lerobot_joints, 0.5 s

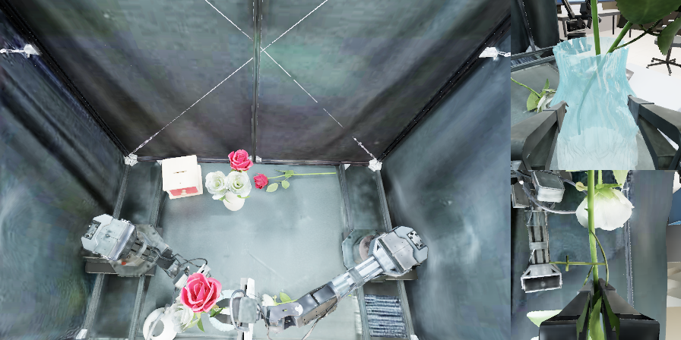R joints 29 10 -13 -59 36 67, -199 101 390, 2 96 -28, -100 4 6, 2. L joints -17 11 67 19 -79 -3, -183 124 145, -59 -81 -2, -81 59 -1, 61. Camera -175 4 1149, 44 -1 -90, 2 -100 2
{"right_j1.pos": 28.7, "right_j2.pos": 10.1, "right_j3.pos": -12.9, "right_j4.pos": -58.6, "right_j5.pos": 35.5, "right_j6.pos": 66.8, "right_grip.pos": 3, "left_j1.pos": -16.9, "left_j2.pos": 11.4, "left_j3.pos": 67.1, "left_j4.pos": 18.7, "left_j5.pos": -78.7, "left_j6.pos": -3.1, "left_grip.pos": 100}

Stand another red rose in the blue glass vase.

{"right_j1.pos": 27.2, "right_j2.pos": 9.9, "right_j3.pos": -6.8, "right_j4.pos": -64.0, "right_j5.pos": 32.0, "right_j6.pos": 75.3, "right_grip.pos": 0, "left_j1.pos": -16.9, "left_j2.pos": 11.4, "left_j3.pos": 67.1, "left_j4.pos": 18.7, "left_j5.pos": -78.7, "left_j6.pos": -3.1, "left_grip.pos": 100}
